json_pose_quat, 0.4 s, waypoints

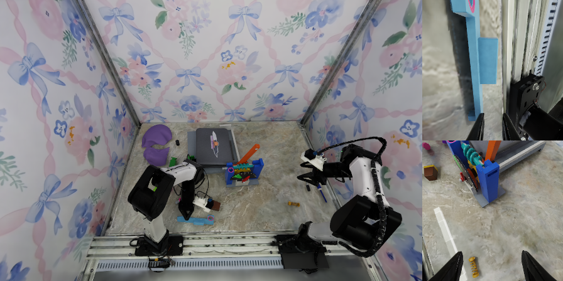R 250 -320 210, 34 61 -71, 87 -50 -1, 68. L 113 192 54, -58 7 -81, -81 6 58, 21. Camera -116 85 900, 62 -1 -78, -1 -100 0
{"right": {"position": [0.250, -0.320, 0.210], "rotation": [0.195, -0.802, -0.461, -0.326], "gripper": 0.068}, "left": {"position": [0.113, 0.192, 0.054], "rotation": [0.199, 0.644, -0.701, -0.234], "gripper": 0.021}}

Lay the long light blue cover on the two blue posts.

{"right": {"rotation": [0.195, -0.802, -0.462, -0.325]}, "left": {"position": [0.113, 0.186, 0.031], "rotation": [0.191, 0.646, -0.706, -0.219]}}
